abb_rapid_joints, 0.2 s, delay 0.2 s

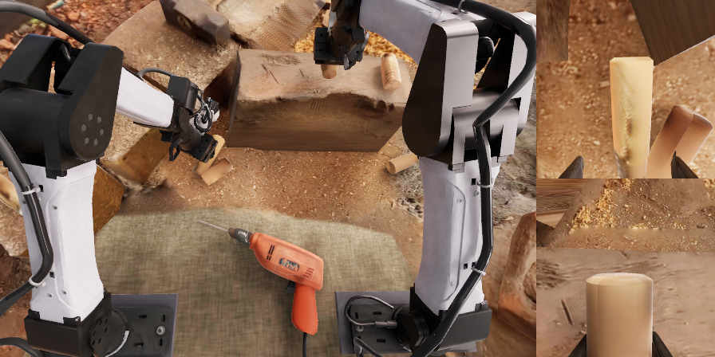R joints 10 142 117 -42 5 11, 565 -165 244, 40 -1 -91, -4 -100 0, 41. L joints -10 141 73 -10 5 18, 414 161 78, 19 -11 -97, -48 -88 0, 62. Camera 64 -5 768, 36 -2 -93, -1 -100 2
T_ROB_R: MoveAbsJ [9.9,141.9,117.2,-42.4,5.4,11.2], vmax, fine, tool0;
T_ROB_R: g_MoveTo 40.6;
T_ROB_L: MoveAbsJ [-10.4,140.9,72.7,-10.3,4.5,17.6], vmax, fine, tool0;
T_ROB_L: g_MoveTo 62.0;

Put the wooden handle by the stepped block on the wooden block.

T_ROB_R: MoveAbsJ [9.9,147.2,119.8,-41.0,5.6,11.3], vmax, fine, tool0;
T_ROB_R: g_MoveTo 24.1;
T_ROB_L: MoveAbsJ [-10.3,148.1,72.8,2.1,7.0,15.5], vmax, fine, tool0;
T_ROB_L: g_MoveTo 62.1;
